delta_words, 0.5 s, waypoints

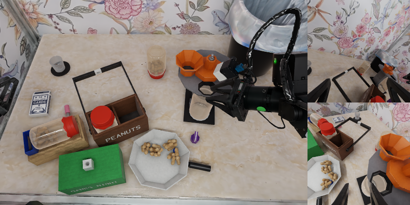R 146 486 308, -75 51 42, 46 -5 89, 35. L -384 449 330, 53 -7 85, 69 -55 -48, 92. Camera 710, -2 86 51, 100 2 0

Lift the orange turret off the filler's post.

R right 26 up 15 away 70 tipnear 5 cw 15 tipright 4 close 1 L right 0 close 1
